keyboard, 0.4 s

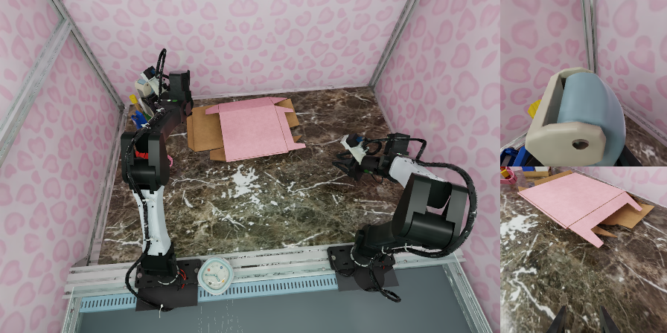R 279 765 488, -71 50 50, 58 0 82, 32. L -380 669 712, -83 26 49, 52 10 85, 49. Camera 869, -2 85 52, 100 3 0

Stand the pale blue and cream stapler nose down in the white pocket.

R> x1 L> r3 s9 i5 x43
